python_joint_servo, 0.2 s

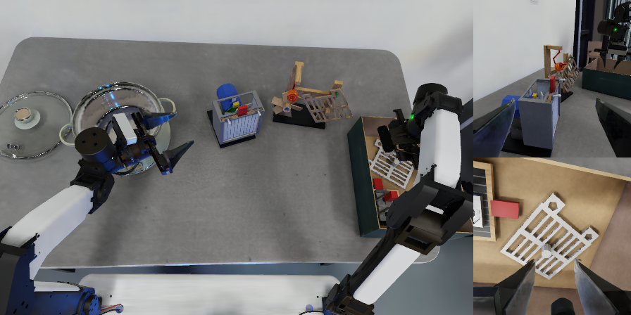R joints -22 117 110 -71 7 -119, 397 -498 111, 8 -18 -98, 99 9 7, 37. L joints -13 86 43 42 47 2, 374 86 232, 50 -86 -3, -86 -51 1, 83. Camera 15 -4 852, 42 -6 -90, -1 -100 6
right.servo_j([-0.383, 2.049, 1.915, -1.238, 0.114, -2.082])
right.gripper.move(0.037)
left.servo_j([-0.221, 1.504, 0.751, 0.734, 0.816, 0.035])
left.gripper.move(0.083)

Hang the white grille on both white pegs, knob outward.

right.servo_j([-0.414, 2.090, 1.860, -1.140, 0.195, -2.219])
right.gripper.move(0.038)
left.gripper.move(0.084)
